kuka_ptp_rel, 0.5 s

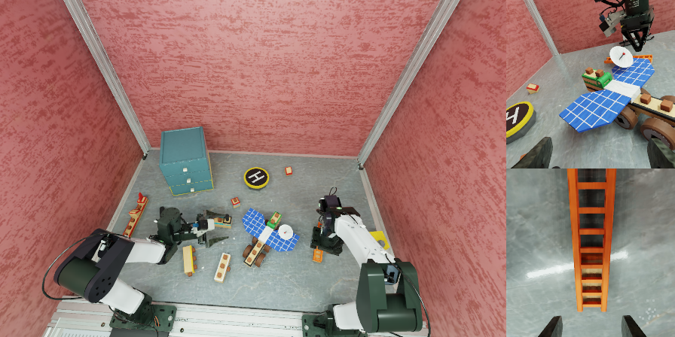R joints 4 85 54 -58 -2 18, 238 -285 69, 0 1 -100, -24 -97 -1, 49. L joints -18 90 21 56 55 30, 270 73 135, 27 -95 -14, -93 -22 -29, 77. Camera -78 -48 896, 63 3 -77, 6 -100 1

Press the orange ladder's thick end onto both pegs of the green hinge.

R: PTP_REL {A1 -0.08, A2 2.02, A3 -3.48, A4 5.57, A5 -0.02, A6 -0.04}
R: GRIP(49.4)
L: GRIP(77.2)
